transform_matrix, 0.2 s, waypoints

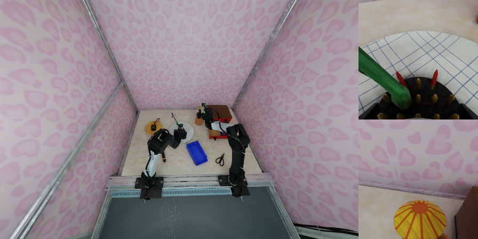R 574 -127 173, 94 18 -28, 19 -98 -1, 8. L 439 57 21, 85 -22 -47, -25 -97 -1, 76. Camera -134 87 887, 64 -1 -77, -2 -100 -1
right matrix: 0.277 0.186 0.943 0.574 0.047 -0.983 0.180 -0.127 0.960 -0.006 -0.281 0.173; gripper: 0.008
left matrix: 0.457 -0.254 0.853 0.439 -0.130 -0.967 -0.218 0.057 0.880 -0.012 -0.475 0.021; gripper: 0.076

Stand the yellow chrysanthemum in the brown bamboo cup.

right matrix: 0.265 0.175 0.948 0.576 0.042 -0.984 0.170 -0.122 0.963 -0.005 -0.268 0.170; gripper: 0.007
left matrix: 0.445 -0.253 0.859 0.440 -0.122 -0.967 -0.222 0.056 0.887 -0.006 -0.461 0.023; gripper: 0.064
